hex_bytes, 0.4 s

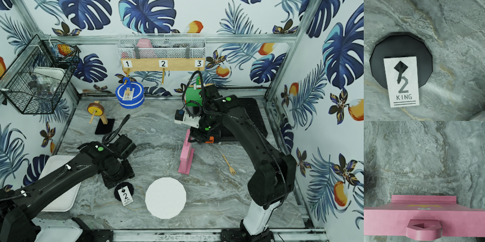R 39 673 468, -49 87 12, 21 -1 98, 47. L -233 772 325, 1 99 12, 88 -6 46, 55. Camera 898, 0 78 63, 100 0 0

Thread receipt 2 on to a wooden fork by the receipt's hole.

8008008008008008007C47527AE8DE80F78F7ED678
